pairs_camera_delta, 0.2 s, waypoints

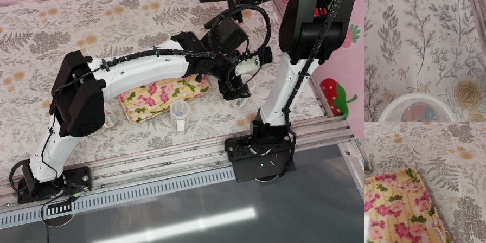R 67 -303 646, -93 23 28, -11 -92 37, 95. L 177 -110 670, 69 21 70, 9 92 -37, 77. Camera 710, 1 -36 -93

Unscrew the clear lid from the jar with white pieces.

R: position x=+0 y=+0 z=+0 rotation rx=+0.0 ry=+0.1 rz=+0.0 | L: position x=+7 y=-3 z=+8 rotation rx=+0.2 ry=-0.5 rz=-1.5 grip=-1
